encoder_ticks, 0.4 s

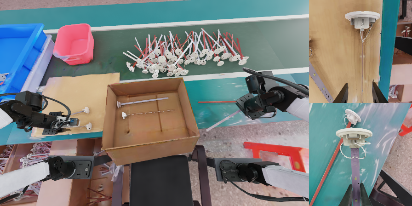R joints 6 86 55 -52 20 66, 279 -427 95, 17 -32 -93, -87 -49 1, 10. L joints 19 81 41 -52 8 107, 195 446 42, 1 -14 -99, -100 -5 0, 35. Camera 96 1 613, 37 1 -93, 1 -100 -1
2118,3022,2676,1457,2279,2796,10,2270,2975,2517,1453,2139,3266,35

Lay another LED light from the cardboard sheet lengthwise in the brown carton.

2212,2979,2692,1424,2252,2722,0,2262,3000,2495,1487,2139,3258,36
